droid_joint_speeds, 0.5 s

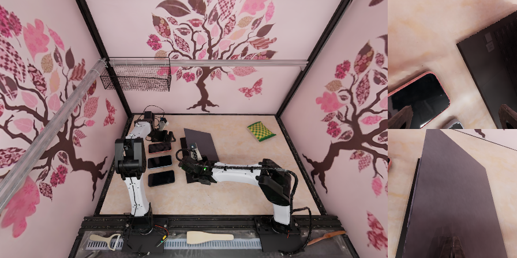R joints 65 115 79 -22 47 34, 309 62 113, 82 1 -57, 17 -96 21, 0. L joints 4 117 90 -47 29 13, 449 245 84, 25 -47 -85, -30 -87 39, 91. Camera -124 90 870, 64 -1 -77, -1 -100 0

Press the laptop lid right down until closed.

[0.06, 0.31, 0.01, 0.30, -0.01, 0.13, 1.00, 0.01, 0.00, 0.01, -0.02, 0.00, 0.01, 0.00]
